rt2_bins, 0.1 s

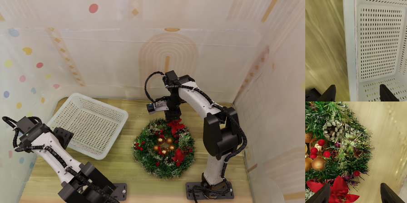R 319 -54 125, -3 25 -97, 98 19 2, 68. L 170 378 162, 34 3 -94, 87 -40 30, 60. Camera -122 9 909, 55 0 -83, -1 -100 -1

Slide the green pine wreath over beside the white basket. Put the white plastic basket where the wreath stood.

0 127 128 128 128 128 128 74 128 128 128 128 128 128 92
